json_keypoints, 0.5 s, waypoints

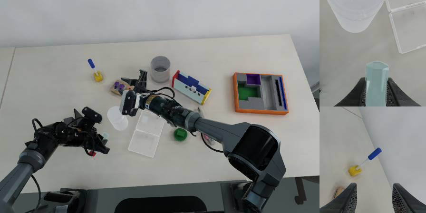R 373 110 204, 63 72 -30, 68 -32 66, 41. L 204 201 114, 15 -32 -93, -61 -77 17, 22. Camera 10 -5 860, 39 -1 -92, -5 -100 -1
{"right": {"points": [297.3, 23.3, 239.0, 351.9, 119.5, 183.4, 393.4, 100.0, 223.8]}, "left": {"points": [186.1, 239.8, 226.0, 191.3, 184.6, 117.5, 217.1, 217.4, 110.3]}}

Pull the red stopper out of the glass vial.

{"right": {"points": [250.2, 3.6, 253.3, 270.9, 118.7, 212.4, 309.9, 111.9, 260.0]}, "left": {"points": [213.4, 256.4, 259.8, 239.7, 189.2, 163.5, 242.9, 206.6, 154.3]}}
